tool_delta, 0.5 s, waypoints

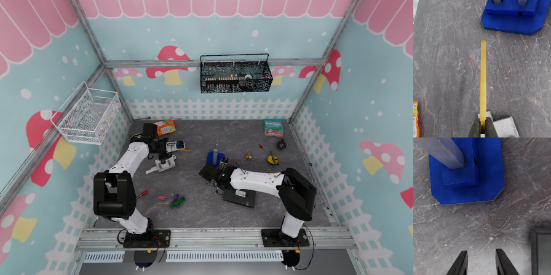R 52 818 380, -6 88 48, 95 20 -25, 30. L -163 736 502, 53 76 38, 13 37 -92, 6. Camera 876, 0 78 63, 100 0 0

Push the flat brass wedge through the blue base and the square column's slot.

R500500500500500500501 L507536627443532500494
